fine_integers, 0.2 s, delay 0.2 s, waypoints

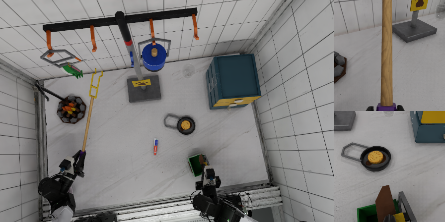R 204 -232 153, 88 -4 -47, -5 -100 -1, 0. L 336 305 135, 83 -49 -27, -50 -86 2, 20. Camera 283 -74 1164, 19 -3 -98, -14 -99 0
20449,-23230,15283,26721,-721,16133,0,33632,30479,13473,21955,-5753,16579,1988

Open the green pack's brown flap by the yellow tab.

20704,-24276,15083,26771,-470,16068,0,33717,30431,13488,21984,-5822,16490,912
